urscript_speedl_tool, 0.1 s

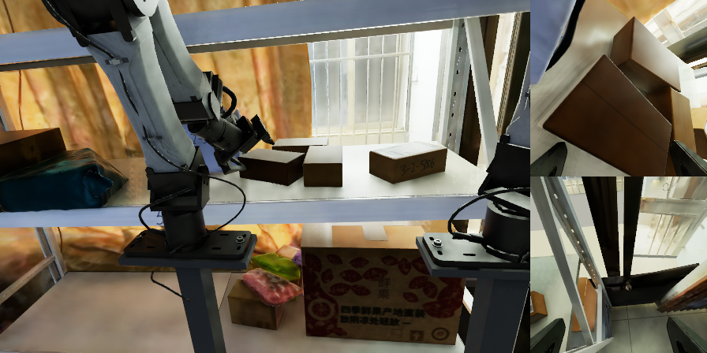R 629 -24 587, 14 54 83, 98 2 -18, 92. L -40 208 731, 52 58 62, 78 -62 -7, 92. Camera 278, -3 34 94, 100 9 0

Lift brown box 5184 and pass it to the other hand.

speedl(in_tool([0.000, 0.000, 0.000, 0.00, 0.00, 0.00]), a=5) # right
rq_move(0) # right
speedl(in_tool([0.028, 0.001, 0.025, 0.00, 0.00, 0.00]), a=5) # left
rq_move(0) # left
